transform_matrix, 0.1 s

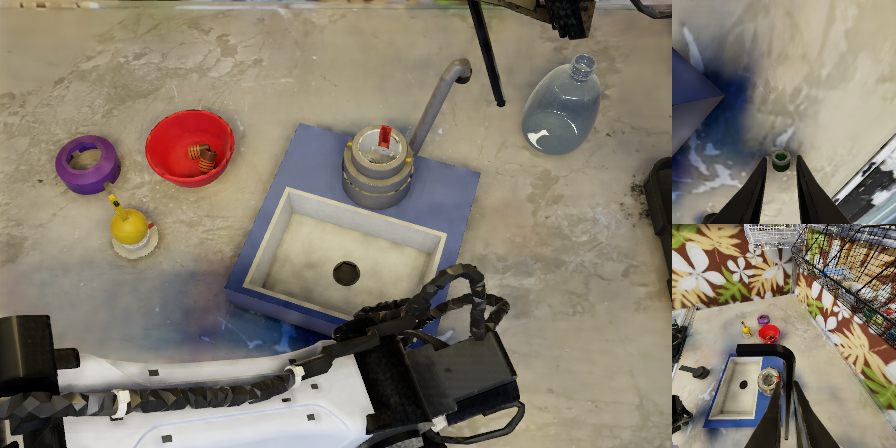R 443 -122 313, 29 83 -47, 95 -32 1, 11. L 131 -63 18, 7 -14 -99, -89 -45 0, 30. Camera 4 0 696, 48 0 -88, 0 -100 0
right matrix: 0.144 0.946 0.290 0.443 0.450 -0.324 0.832 -0.122 0.881 0.010 -0.472 0.313; gripper: 0.011
left matrix: 0.446 -0.892 0.071 0.131 -0.881 -0.452 -0.139 -0.063 0.157 -0.001 -0.988 0.018; gripper: 0.030

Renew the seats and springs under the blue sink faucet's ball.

right matrix: 0.144 0.946 0.291 0.443 0.450 -0.324 0.832 -0.122 0.881 0.011 -0.472 0.313; gripper: 0.000
left matrix: 0.451 -0.889 0.076 0.132 -0.876 -0.457 -0.154 -0.066 0.171 0.003 -0.985 0.015
